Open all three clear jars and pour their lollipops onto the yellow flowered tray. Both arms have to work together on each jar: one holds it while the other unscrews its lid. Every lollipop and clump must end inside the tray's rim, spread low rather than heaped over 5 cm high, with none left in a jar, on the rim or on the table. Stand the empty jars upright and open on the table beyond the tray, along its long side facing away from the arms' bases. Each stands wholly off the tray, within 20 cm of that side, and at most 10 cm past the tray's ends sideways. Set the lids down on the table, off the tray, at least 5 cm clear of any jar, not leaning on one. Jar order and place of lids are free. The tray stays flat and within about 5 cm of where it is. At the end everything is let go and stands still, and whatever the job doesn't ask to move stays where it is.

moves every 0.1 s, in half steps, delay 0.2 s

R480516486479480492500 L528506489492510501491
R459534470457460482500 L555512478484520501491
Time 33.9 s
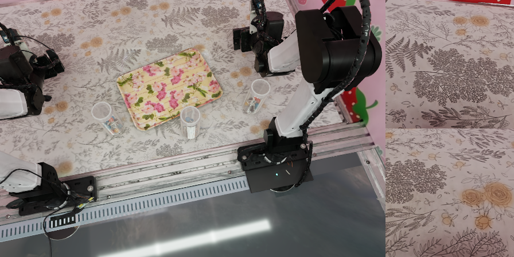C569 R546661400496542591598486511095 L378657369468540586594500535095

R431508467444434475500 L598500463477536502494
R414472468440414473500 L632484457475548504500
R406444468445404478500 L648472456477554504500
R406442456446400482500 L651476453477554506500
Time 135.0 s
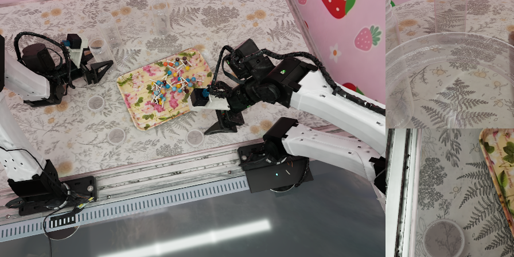C569 R503651312431571487481499598076 L428668376575522562564498423079

L509480496506506499500
L509478496508506499500
L509478496506506499500
L509480498506506499500
L507480497506506499500
L505486497
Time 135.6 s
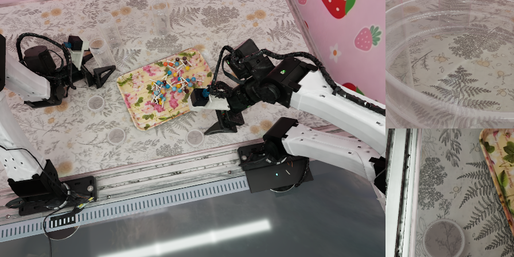C569 R503651312431571487481499598076 L427669376574524562565496424094

L499484492500504498500
L496482487496502499500
L488466479494502499500
L480456474492502499500
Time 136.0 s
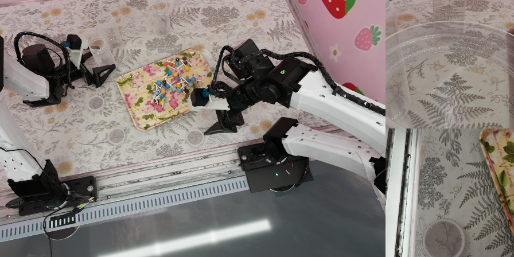C569 R503651312431571487481499598076 L428667375576522561563497422094

L470446466490502498500
L467446459486504497500
L462442450487504495500
L457440445487504495500
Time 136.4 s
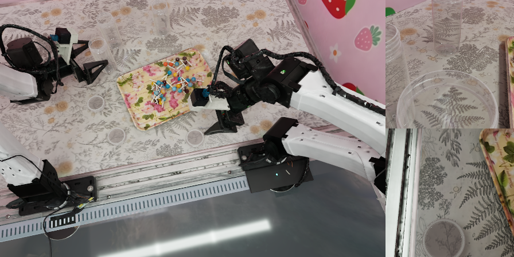C569 R503651312431571487481499598076 L425656372576521561563498422094

L459444458492500497500
L462448475498498500500
L479472490
L490490498
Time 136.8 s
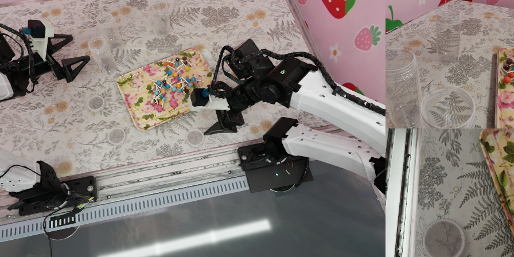C569 R503651312431571487481499598076 L417643366576520562563499423094

L496500501494502499500
L496502501
L495498505
L495496505
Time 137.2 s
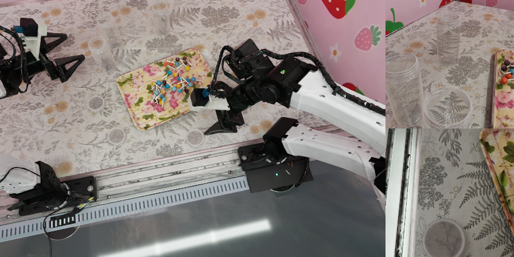C569 R503651312431571487481499598076 L416641364576521562563499423094

L495496505
L497500504
hold
hold
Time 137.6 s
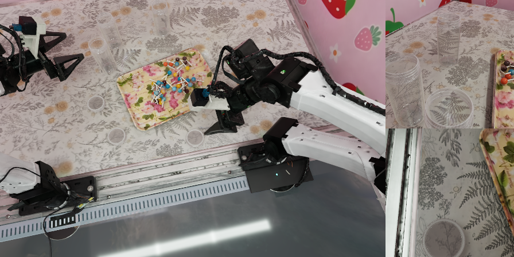C569 R503651312431571487481499598076 L415640365576521561563498422094

hold
hold
hold
hold
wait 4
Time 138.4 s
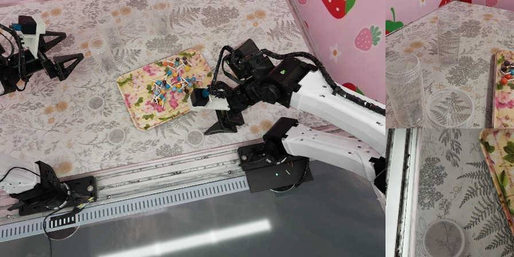C569 R503651312431571487481499598076 L415640365576521561563498422094

hold
hold
hold
hold
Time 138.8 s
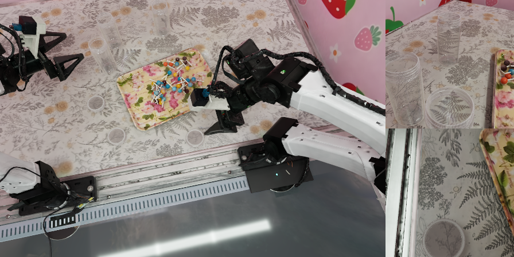C569 R503651312431571487481499598076 L415641365576521561563498422094

hold
hold
hold
hold
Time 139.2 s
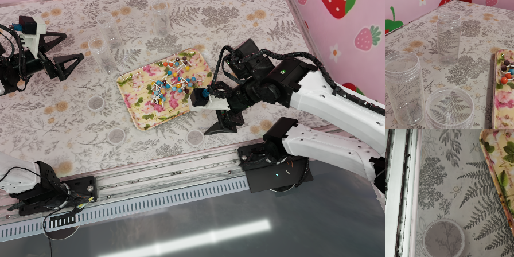C569 R503651312431571487481499598076 L415641365576521561563498422094

hold
hold
hold
hold
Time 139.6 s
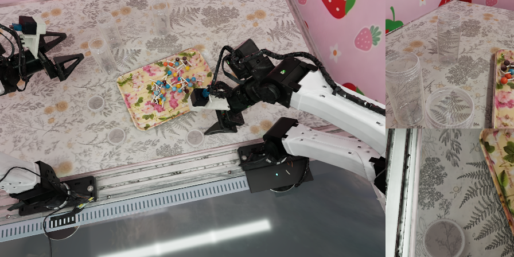C569 R503651312431571487481499598076 L415641365576521561563498422094

done
